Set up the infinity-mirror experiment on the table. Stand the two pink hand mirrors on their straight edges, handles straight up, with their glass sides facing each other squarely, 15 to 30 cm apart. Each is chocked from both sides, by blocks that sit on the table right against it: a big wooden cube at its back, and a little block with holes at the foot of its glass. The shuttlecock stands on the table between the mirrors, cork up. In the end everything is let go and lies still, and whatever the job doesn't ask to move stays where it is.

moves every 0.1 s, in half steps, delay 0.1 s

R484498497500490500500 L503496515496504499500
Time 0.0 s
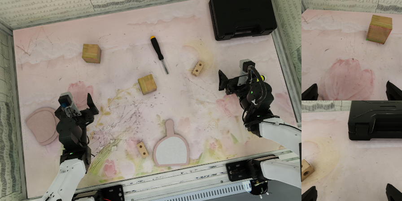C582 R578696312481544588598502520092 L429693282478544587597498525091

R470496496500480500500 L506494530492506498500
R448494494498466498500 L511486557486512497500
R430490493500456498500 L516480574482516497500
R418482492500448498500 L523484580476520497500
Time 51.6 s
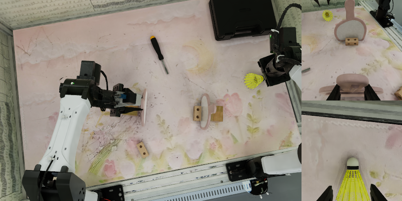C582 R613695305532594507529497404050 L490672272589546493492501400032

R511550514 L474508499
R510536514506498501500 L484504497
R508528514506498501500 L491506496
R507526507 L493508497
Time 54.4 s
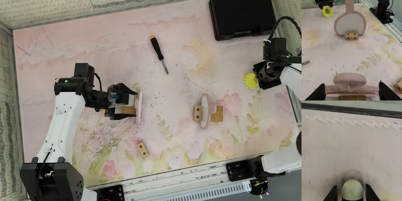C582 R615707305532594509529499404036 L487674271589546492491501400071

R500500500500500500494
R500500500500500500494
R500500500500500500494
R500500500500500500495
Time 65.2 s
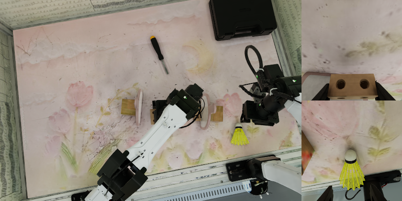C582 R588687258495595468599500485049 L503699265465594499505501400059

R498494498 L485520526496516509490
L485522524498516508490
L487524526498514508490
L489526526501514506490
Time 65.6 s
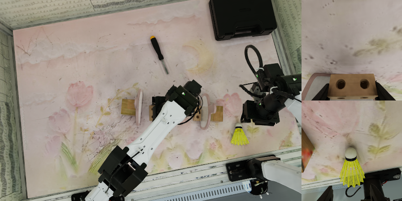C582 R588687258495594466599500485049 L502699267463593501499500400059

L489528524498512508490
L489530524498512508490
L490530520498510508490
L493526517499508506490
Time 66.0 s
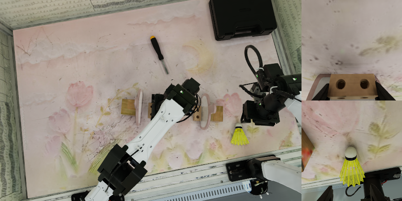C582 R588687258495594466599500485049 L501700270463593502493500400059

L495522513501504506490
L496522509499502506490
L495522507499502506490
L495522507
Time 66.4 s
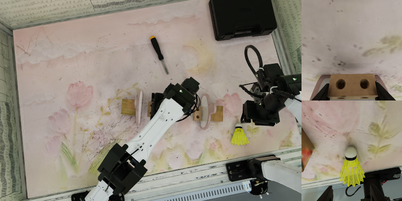C582 R588687258495594466599500485049 L501700270462593503492500400059

L497518507
L497510506
L499502504
L501496504
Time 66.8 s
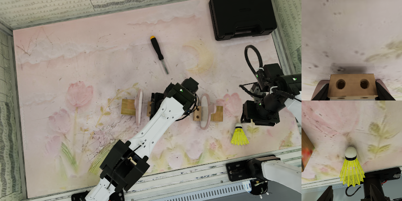C582 R588687258495594466599500485049 L500703271460592502491499400059

L502496502
L502496502
L502496502
L502496502
L502496502
hold
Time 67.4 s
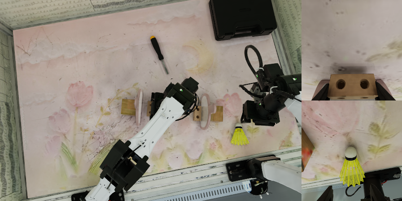C582 R588687258495594466599500485049 L500703271460592503492499400059

hold
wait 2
R497512504 L486508499
R497524506500498500500 L470516498500500502490
R495534505502496500500 L460518498
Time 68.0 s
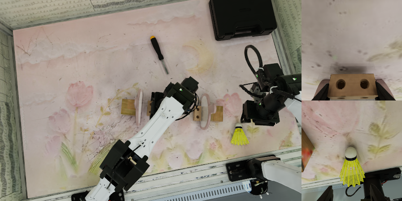C582 R587687258495594466599500485049 L499705271460592502492499400059

R495542503 L455506501
R495556495 L467496504
R495564493 L473498501
R496566491 L482496501
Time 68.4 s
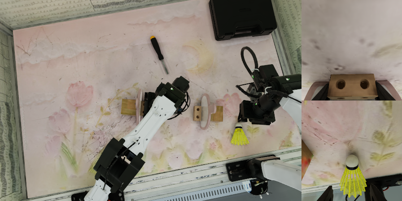C582 R587694258495594466599500486049 L493706272459591502492499400059

R496546497 L486496497
R496538497 L486496497
R497534493 L489496496
R499534485 L489496496
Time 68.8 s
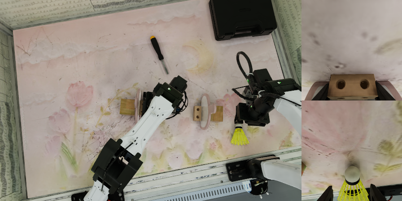C582 R587701257495594467599500487049 L492706272460591503491499400059

R499530485 L489496496
R498526487 L489496496
R498524487 L489496496
R499524485 L491496496
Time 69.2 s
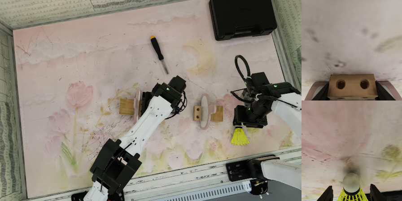C582 R587704256495594467599500487049 L491706272460592503491499400059

R499524485 L493496497
R498520487 L494496497
R498514491 L498496498
R497510493
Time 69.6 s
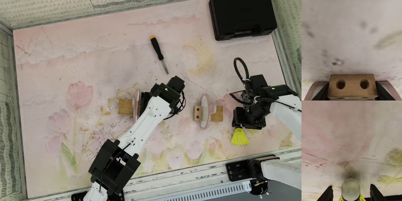C582 R587706255495594468599500487049 L490706272460591503492499400059

R498508491
R498508489
R498506489
R500506490
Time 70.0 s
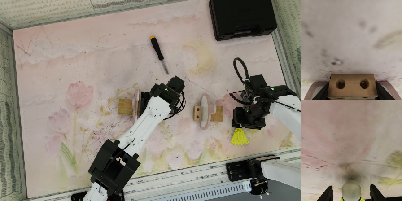C582 R587706254495594467599500487049 L490706272460591503492499400059

R499502494
R500502498
hold
hold
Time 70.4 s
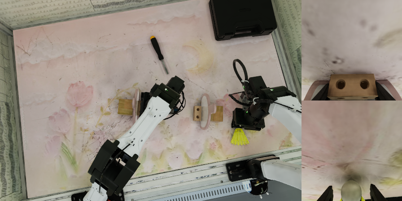C582 R587707254495594467599500487049 L490705272460592503492500400059

hold
R500500500500498500495 L500500500500500502531
R500500500500498500495 L500500500500500502531
R500500500500498500494 L500500500500500502527
R500500500500498500494
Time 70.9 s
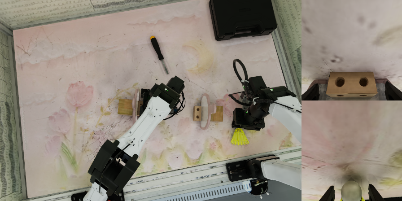C582 R587707254495594467599500487044 L489705271459591503491499400089

R500500500500498500494 L504502503
R500500500500498500494 L504502503
R500500500500500500494 L504502503
R500500500500500500494 L504502503
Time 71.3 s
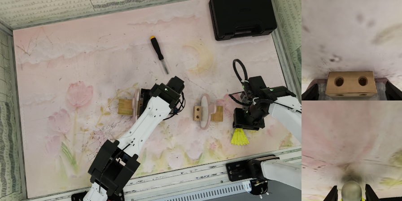C582 R587707254495594467599500487034 L489705271459591503491499400089

R500500500500500500494 L504502503
R500500500500500500494 L504502503
R500500500500500500494 L502504502
R500500500500500500494 L502504500
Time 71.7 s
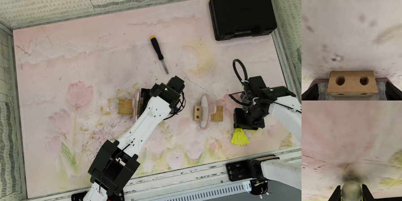C582 R587707254495594467599500487026 L490705272459591503491500400089

R500500500500500500494 L500504500
R500500500500500500494 L500504500
R500500500500500500495 L500504500
R500500500500500500507 L500504498
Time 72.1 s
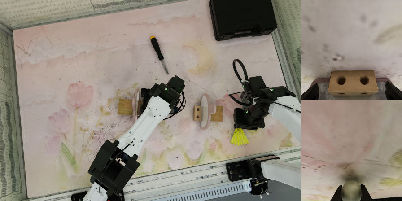C582 R587707254495594467599500487024 L490705272459591503491500400089

R500486500 L521492498
R500472498 L542478496
R491454496510496500500 L547470480499490496500
R480438496523492498500 L541472455495484493500
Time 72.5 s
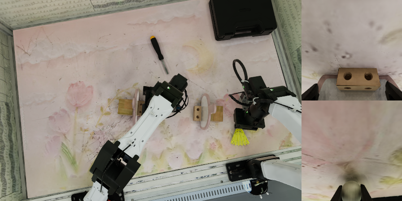C582 R586705253496594467599500488024 L495701274461592507492504400089

R469424494537488497500 L529470432490472490500
R465418491544490496500 L528458426491464484500
R463418491544494494500 L531438424496460477500
R463422493544498494500 L533422425501458472500
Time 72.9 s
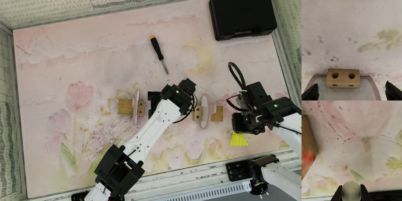C582 R579694252497599488600503500024 L499698266465594498505500400089

R462424499546502495500 L523418421504456470500
R459424502548504495500 L512424419502454470500
R458424508551506498500 L497432422500452469500
R455424514553508500500 L487434430502452470500
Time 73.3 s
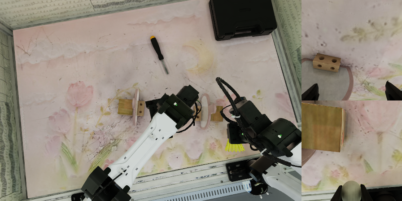C582 R569683249498599512599501510024 L501684254481598497529502404089

R451426519555512502500 L472436444504452468500
R448426525556514505500 L459440458508452469500
R443428530560516507500 L446450475510452471500
R441430533562516508500 L439456490511456474500
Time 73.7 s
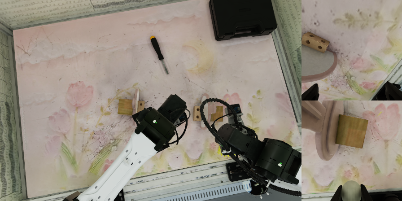C582 R560675248496595531599499514024 L494675248493600498548502412089

R436436539563516510500 L436466502510460478500
R429436543564516514500 L437474508510462481500
R423440548566514517500 L436480516509464483500
R415440549567512521500 L435486520509466485500
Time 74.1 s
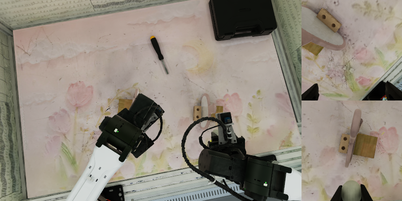C582 R550670249497584554599494515024 L482670249500600502566501425089

R413448550569510521500 L434488526507468487500
R411454552569508523500 L434490528506468489500
R410464556570508526500 L443494530506472491500
R412474556570506528500 L452494527508476491500
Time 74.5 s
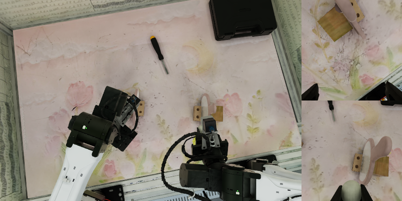C582 R535669255493563577599493514024 L468668254502600504581501441089

R420492556568504525500 L469492525508484491500
R422502554565500523500 L479492523507488493500
R426508555563498524500 L495492517507496493500
R431510554560498526500 L503492515507500493500
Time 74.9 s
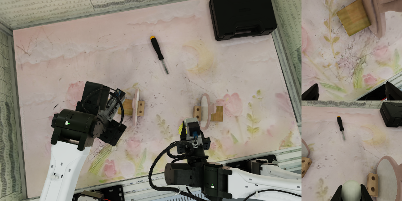C582 R527677260488544589598492517024 L463668255502600505585500447089

R436510555556500529500 L506494511507500493500
R443506554551502530500 L508494512507500493500
R457490545543504531500 L508496512507500495500
R467492543539504530500 L508496512507502495500
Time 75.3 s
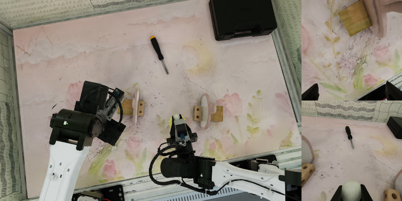C582 R520686265483527595597489521024 L463668256503600505585500447089

R476488538535504531500 L506496509505502495500
R481484535531504530500 L505496507
R486476530527504530500 L502496502
R490464522519504530500 L500496502
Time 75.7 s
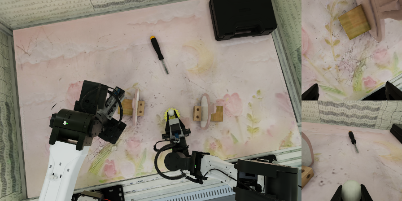C582 R517692269481515597597490521024 L464668257505600507585499447089

R497470516512504525500
R500478510508502520500
R500490508505502515500
R503500507504502513500
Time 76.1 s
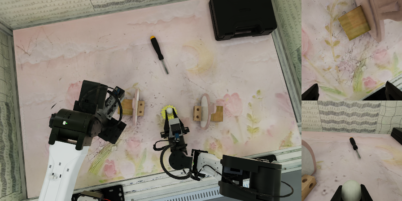C582 R516691270480510598598494521024 L464668257505600507585499447089

R503500507504502513500
R503500507504504513500
R503496507504504511500
R503494507502504509500
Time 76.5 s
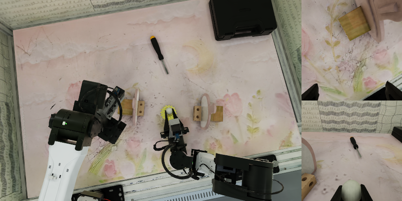C582 R516692270480508598598497520024 L464667257506600508585499447089

R503494507501502506500
R503496507501502506500
R503494507501502506500
R503494507501502506500
R503494507501502506500
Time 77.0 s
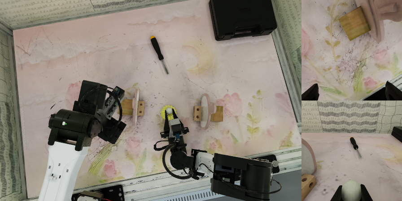C582 R516692271480508598598497520024 L464667257506600508585499447089

R503496505
R500496502
R500496500
R500496500
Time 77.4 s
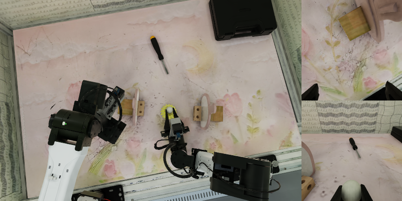C582 R516692271481508598598499519024 L464667257506600508585499447089

hold
hold
hold
hold
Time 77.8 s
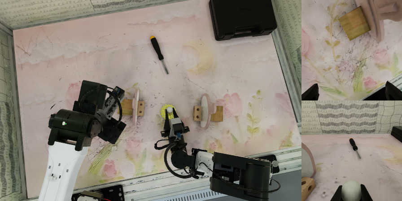C582 R516692271481507598598500519024 L464667257506600507585499447089

R500500500500500500526
R500500500500500498526
R500500500500500500515
hold
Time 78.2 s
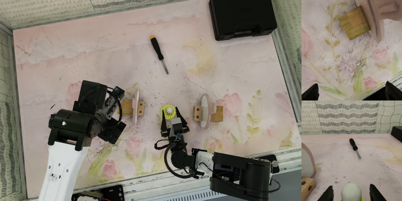C582 R516692271481507598598500519049 L464667257506600507585499447089

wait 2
R503492484
R506484471
R511472463
R512460460
R513448462
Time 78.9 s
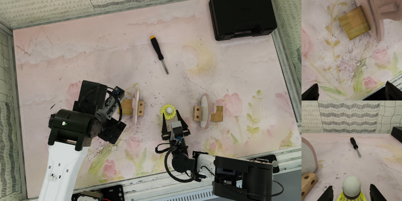C582 R517690267479507597598499521049 L464667257506600507585499447089

R515446464
R515446464500506498500
R517446465499506496500
R515466476499506494500
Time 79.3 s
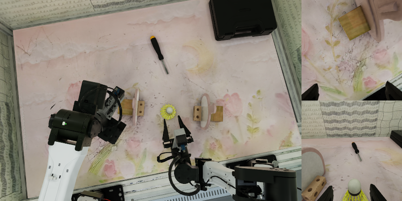C582 R517680260479507597598501521049 L464667257506600507585499447089

R512482488499506494500
R509498496501506494500
R507498497
R505494497
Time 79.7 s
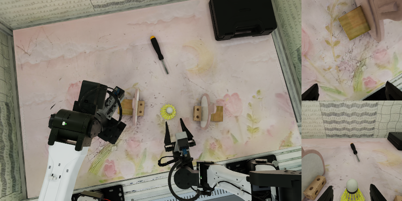C582 R518679260480507598598499520049 L464667257506600507585499447089

R503494496
R503494496
R500494498
R500494500
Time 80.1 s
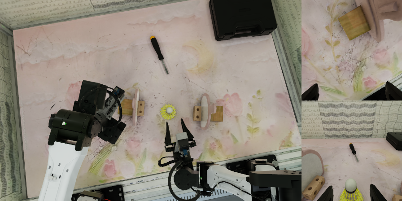C582 R519679259481507598598498519049 L464667257506600507585499447089

R498496500
R498494500
R498494500
R498496500
R498496500
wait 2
